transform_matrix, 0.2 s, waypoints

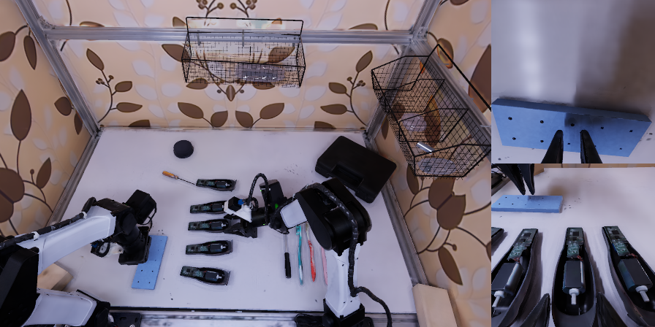R 292 -10 29, 0 91 -42, 100 0 -1, 41. L 180 231 34, -1 0 -100, 100 8 -1, 13. Camera -146 -72 862, 64 1 -77, 1 -100 0
right matrix: 0.014 1.000 -0.005 0.292 0.418 -0.002 0.909 -0.010 0.908 -0.014 -0.418 0.029; gripper: 0.041
left matrix: -0.077 0.997 -0.009 0.180 0.997 0.077 0.000 0.231 0.001 -0.009 -1.000 0.034; gripper: 0.013

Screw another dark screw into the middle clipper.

right matrix: 0.011 1.000 -0.005 0.292 0.418 0.000 0.909 -0.010 0.908 -0.012 -0.418 0.029; gripper: 0.036
left matrix: -0.072 0.997 -0.013 0.180 0.997 0.072 -0.002 0.232 -0.001 -0.013 -1.000 0.028
